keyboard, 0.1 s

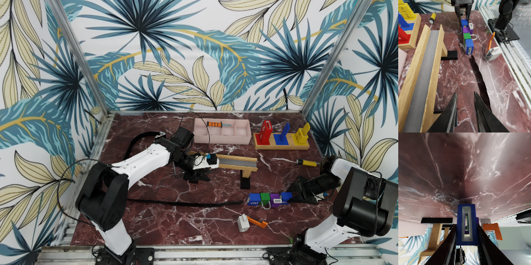R 375 811 326, -57 82 -2, 1 -1 -100, 30. L 41 729 377, 73 67 -12, -16 -1 -99, 29. Camera 865, 1 77 63, 100 -1 0

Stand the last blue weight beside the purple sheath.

R> x30
